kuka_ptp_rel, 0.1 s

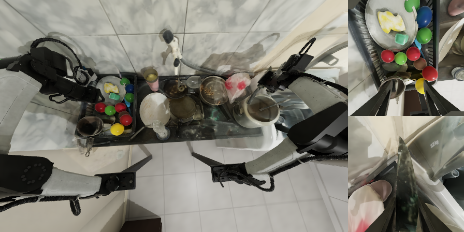R joints -26 127 100 -25 9 12, 501 -585 164, 48 -41 -78, -66 -75 0, 41. L joints 10 114 102 -70 3 19, 410 371 210, 15 -2 -99, -17 -99 0, 63. Camera 172 10 666, 27 -5 -96, -6 -100 3

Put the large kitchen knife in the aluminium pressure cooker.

R: PTP_REL {A1 0.18, A2 0.13, A3 0.16, A4 -0.68, A5 0.14, A6 0.17}
R: GRIP(0.0)
L: GRIP(63.3)
